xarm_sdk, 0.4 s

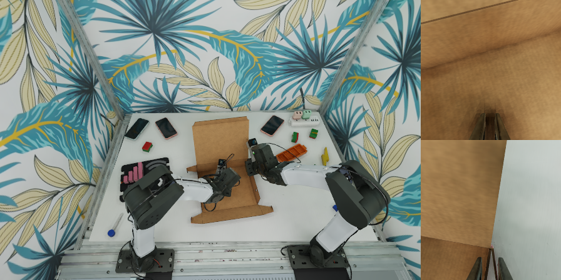R 371 -112 65, 67 20 -71, 29 -96 0, 16. L 295 25 17, 60 -12 -79, -18 -98 2, 10. Camera -128 65 859, 62 0 -78, -2 -100 -2
right.set_servo_cartesian([371.4, -111.6, 65.1, -180.0, -44.4, 16.7])
right.set_gripper_position(142)
left.set_servo_cartesian([295.0, 24.6, 16.5, 178.8, -38.0, -9.5])
left.set_gripper_position(91)

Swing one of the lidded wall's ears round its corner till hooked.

right.set_servo_cartesian([371.5, -110.4, 64.9, -179.7, -43.8, 6.5])
right.set_gripper_position(41)
left.set_servo_cartesian([292.1, 28.5, 9.8, 179.8, -36.5, -10.1])
left.set_gripper_position(85)
